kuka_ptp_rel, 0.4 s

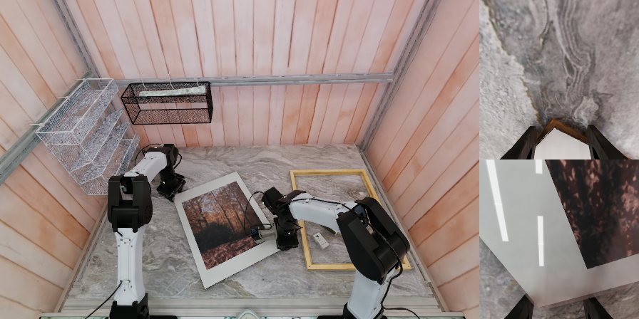R joints 34 104 63 -50 1 -60, 255 -133 10, 0 -1 -100, 100 7 0, 46. L joints -1 136 114 -67 -1 -66, 463 294 10, 1 1 -100, 90 -44 0, 48. Camera -123 -7 828, 70 3 -72, 1 -100 -3

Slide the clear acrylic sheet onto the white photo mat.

R: PTP_REL {A1 -0.16, A2 -1.23, A3 -0.02, A4 -2.83, A5 1.03, A6 -0.31}
R: GRIP(60.5)
L: PTP_REL {A1 0.29, A2 -0.14, A3 0.95, A4 0.11, A5 -0.83, A6 0.10}
L: GRIP(55.4)
